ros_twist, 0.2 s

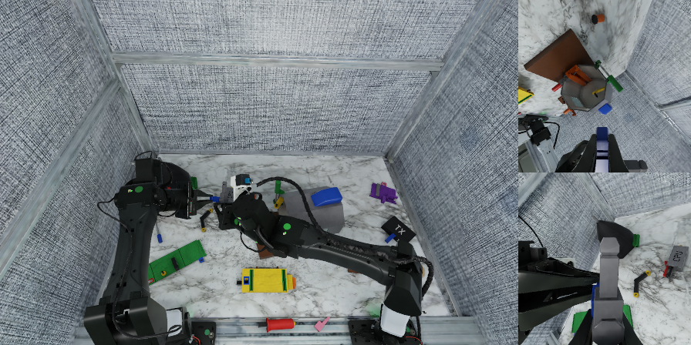R 286 188 278, 64 65 -41, 38 -74 -56, 22. L 312 225 276, 42 -70 -58, 81 -1 59, 11. Camera -92 98 900, 63 -3 -78, -1 -100 3

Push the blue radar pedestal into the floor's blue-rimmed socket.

right_twist: {linear: {x: 0.006, y: 0.000, z: 0.006}, angular: {x: 0.04, y: -0.01, z: -0.02}}
right_gripper: {position: 0.000}
left_twist: {linear: {x: 0.004, y: -0.002, z: 0.002}, angular: {x: -0.01, y: -0.01, z: -0.01}}
left_gripper: {position: 0.028}
